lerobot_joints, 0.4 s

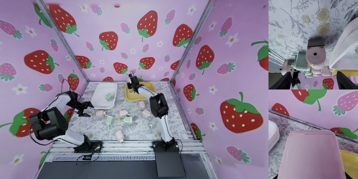R joints 28 130 105 -9 5 3, 574 -23 148, 78 31 -55, 37 -93 1, 57. L joints 23 97 71 -78 26 -61, 256 332 123, -3 -50 -87, 100 -5 0, 79. Camera -53 -57 801, 64 0 -77, -1 -100 0
{"right_j1.pos": 27.6, "right_j2.pos": 129.9, "right_j3.pos": 104.9, "right_j4.pos": -8.6, "right_j5.pos": 5.0, "right_j6.pos": 2.7, "right_grip.pos": 63, "left_j1.pos": 22.7, "left_j2.pos": 97.0, "left_j3.pos": 71.5, "left_j4.pos": -78.0, "left_j5.pos": 26.0, "left_j6.pos": -61.3, "left_grip.pos": 89}

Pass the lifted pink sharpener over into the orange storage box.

{"right_j1.pos": 27.6, "right_j2.pos": 138.4, "right_j3.pos": 96.0, "right_j4.pos": 11.2, "right_j5.pos": 4.9, "right_j6.pos": 2.8, "right_grip.pos": 17, "left_j1.pos": 18.7, "left_j2.pos": 98.7, "left_j3.pos": 65.6, "left_j4.pos": -65.5, "left_j5.pos": 28.2, "left_j6.pos": -69.0, "left_grip.pos": 89}
